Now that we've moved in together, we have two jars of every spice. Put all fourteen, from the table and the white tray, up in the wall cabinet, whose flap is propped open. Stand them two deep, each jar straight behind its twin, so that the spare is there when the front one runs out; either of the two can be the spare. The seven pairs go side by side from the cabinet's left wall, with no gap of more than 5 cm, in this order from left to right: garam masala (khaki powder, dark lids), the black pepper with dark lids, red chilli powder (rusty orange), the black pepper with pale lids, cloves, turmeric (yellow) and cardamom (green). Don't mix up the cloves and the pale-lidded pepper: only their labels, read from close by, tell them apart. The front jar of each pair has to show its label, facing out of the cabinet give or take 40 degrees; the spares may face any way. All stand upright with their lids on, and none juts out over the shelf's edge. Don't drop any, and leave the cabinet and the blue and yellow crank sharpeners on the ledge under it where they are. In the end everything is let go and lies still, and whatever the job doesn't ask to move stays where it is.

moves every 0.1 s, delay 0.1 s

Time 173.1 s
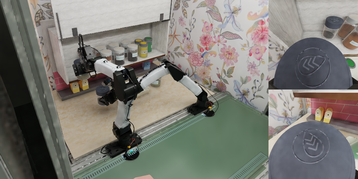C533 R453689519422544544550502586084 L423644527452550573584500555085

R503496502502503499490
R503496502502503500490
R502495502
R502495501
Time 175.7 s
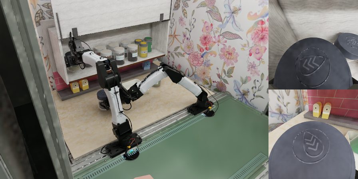C533 R454697519424543548554501584084 L401645559450546573583501556085

R504521499 L488519531497500497490
R503518499 L492520525496500497490
R503516499 L495519519496500497490
R503517500 L502520510496500496490
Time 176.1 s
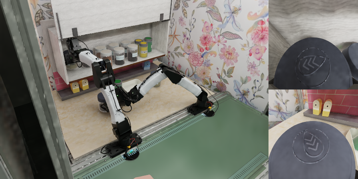C533 R454701519424543548554501584084 L394647569450546574583501556085

R503518500 L505521505497500497490
R504519500 L507520502498500497490
R504519500 L507520502498500497490
R504516500500500499514 L508517502498500497514
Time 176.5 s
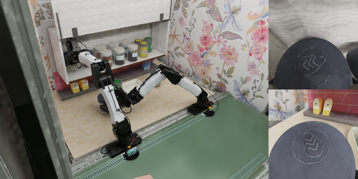C533 R454703519424543548554501584084 L393651570451548573583501556085

R504513500500500499509 L507509502499500499508
R504510500500499500507 L507507502499500499507
R504512500 L508511500497500498500
R505514500 L510515499496500496500
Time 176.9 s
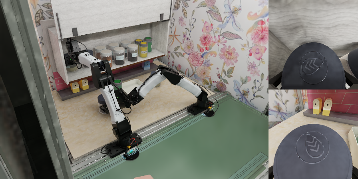C533 R454703519423542549554502584091 L392650571450545574583501556091

R506515500500499496500 L510516498495501496500
R511500496500499496500 L512509488496501497500
R515483492500499497500 L512499477497501498500
R514479492 L510492478
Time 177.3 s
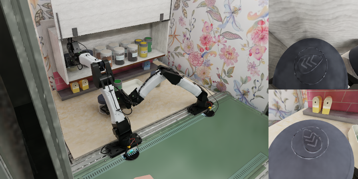C533 R456706519424543549554501584091 L394654570451549572583501556091

R518464488 L511480474
R523454486 L514480469502501502500
R521461489 L512488473
R522464492 L517490476
